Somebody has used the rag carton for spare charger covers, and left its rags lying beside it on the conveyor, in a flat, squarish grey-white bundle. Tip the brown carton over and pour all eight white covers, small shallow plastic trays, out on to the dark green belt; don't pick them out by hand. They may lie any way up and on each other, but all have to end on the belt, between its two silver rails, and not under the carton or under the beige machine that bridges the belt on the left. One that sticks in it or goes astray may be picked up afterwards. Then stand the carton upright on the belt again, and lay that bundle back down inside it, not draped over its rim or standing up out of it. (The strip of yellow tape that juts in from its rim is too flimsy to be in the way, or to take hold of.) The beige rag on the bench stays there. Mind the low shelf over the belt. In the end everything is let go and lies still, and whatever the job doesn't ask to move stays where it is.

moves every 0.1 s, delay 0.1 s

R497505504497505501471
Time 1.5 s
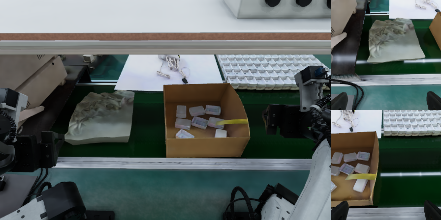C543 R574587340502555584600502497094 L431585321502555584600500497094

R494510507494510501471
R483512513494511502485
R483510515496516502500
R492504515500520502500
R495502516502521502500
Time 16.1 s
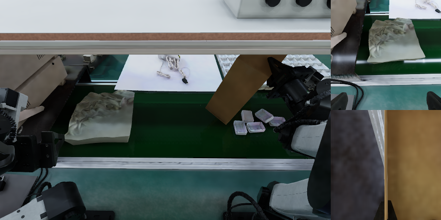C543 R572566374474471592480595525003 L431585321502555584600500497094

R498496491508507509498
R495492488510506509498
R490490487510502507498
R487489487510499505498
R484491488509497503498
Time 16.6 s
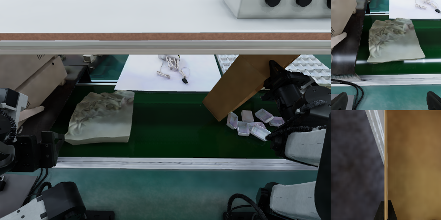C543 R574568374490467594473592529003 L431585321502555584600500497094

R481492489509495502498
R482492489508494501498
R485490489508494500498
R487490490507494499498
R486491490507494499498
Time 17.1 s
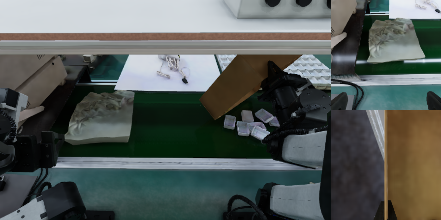C543 R573569373493465594470590531003 L431585321502555584600500497094

R485491490507493499498
R485492490507493499498
R486491491507493499498
R488490493506494498498
R491490495505496498498
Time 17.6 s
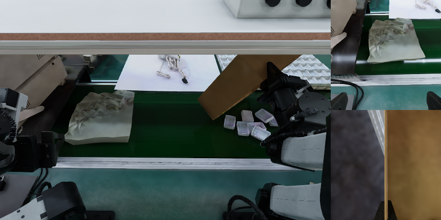C543 R571568372492463593468589533003 L431585321502555584600500497094

R494494497504497498498
R496497498502498498498
hold
R500503501
R502503502
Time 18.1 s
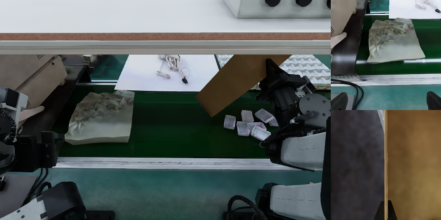C543 R569565370487458590469588536003 L431585321502555584600500497094

R502503502
R502503502
R502502501
R502502501
R502502501
R501501501
hold
R488506503493498498498 L500500500500500500478
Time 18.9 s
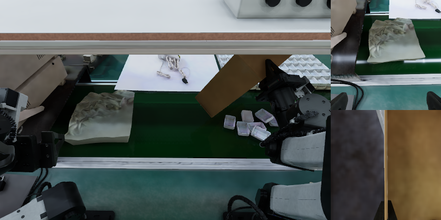C543 R569566370487459590469588536003 L431585321502555584600500497094

R477511504488496496498 L500500500500500500478
R464511500485494492498 L500500500500500500489
R459511497485494489498
R465513498484496488498
R468512497485497487498
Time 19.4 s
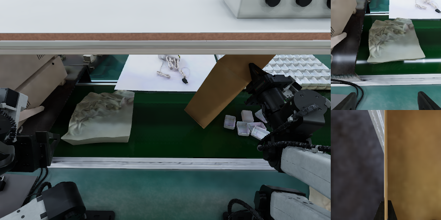C543 R555568368474470592472593523003 L431585321502555584600500497073

R469509495487497485498
R468505491490496485498
R468503488491495484498
R468502485492494484498
R470501485493494484498
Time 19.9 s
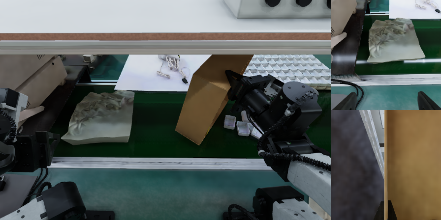C543 R539570362458485590485598509003 L431585321502555584600500497073

R470502483493493483498 L507502503500503505500
R471502481492492481498 L515503507501507510500
R472503481492493479498 L523507511501511516500
R474504482492494478498 L529509515501515520500
R475506485492494477498 L531510517501518522500
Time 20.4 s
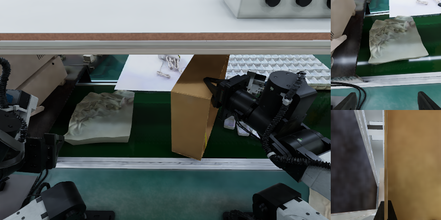C543 R524571354442503581504600500003 L433588322499555583599510495073

R477507488492495476498 L531509519502521523500
R477509491492495474498 L529510521502521523500
R477511492492495473498 L526511521502521523500
R478509495494496473498 L522514522502519522500
R479506497496496473498 L517514522502517522500
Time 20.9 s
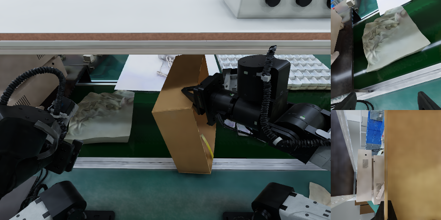C543 R510575347434529570531595491003 L441594328498557582589538475073

R480505499498496473498 L514514523503517521500
R482508500498496472498 L519511524504523521500
R485511500499496471498 L523511525504527521500
R488513502501495471498 L520510526505525521500
R491516502502495471498 L515510527506522520500
